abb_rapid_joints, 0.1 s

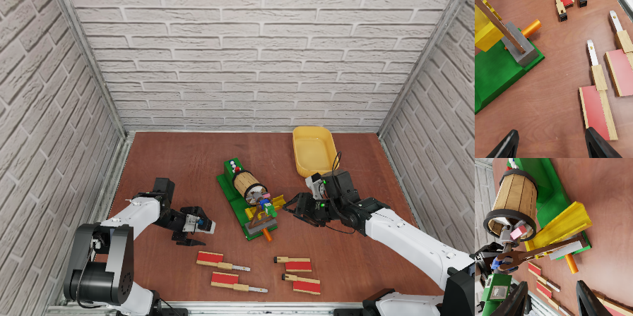R joints 25 73 46 -23 -25 46, 276 -99 153, 34 64 -69, -7 -72 -69, 52. L joints -4 86 45 -42 44 101, 238 171 83, 3 -70 -71, -95 21 -24, 65. Camera -131 70 901, 63 0 -77, 0 -100 0
T_ROB_R: MoveAbsJ [24.9,73.1,46.4,-22.7,-25.3,46.0], vmax, fine, tool0;
T_ROB_R: g_MoveTo 52.3;
T_ROB_L: MoveAbsJ [-3.9,86.3,44.9,-42.0,44.3,101.2], vmax, fine, tool0;
T_ROB_L: g_MoveTo 65.4;

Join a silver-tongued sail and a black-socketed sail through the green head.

T_ROB_R: MoveAbsJ [24.3,72.6,45.1,-25.6,-27.1,34.9], vmax, fine, tool0;
T_ROB_R: g_MoveTo 54.2;
T_ROB_L: MoveAbsJ [-2.6,85.0,41.0,-46.9,41.8,99.0], vmax, fine, tool0;
T_ROB_L: g_MoveTo 64.5;
